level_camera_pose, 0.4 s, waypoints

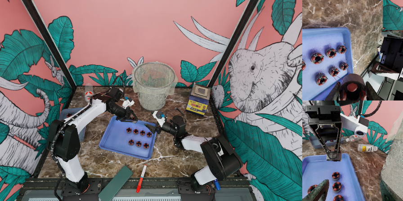R 20 726 447, -86 13 50, 49 -8 87, 80. L -74 726 441, 72 69 -7, 66 -72 -21, 35. Camera 900, 3 77 63, 100 -4 0
R505681362414513550549492587080 L482682360572569493566428479035

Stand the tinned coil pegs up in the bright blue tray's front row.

R509682361416516551551494586080 L473689353555584496573450454022
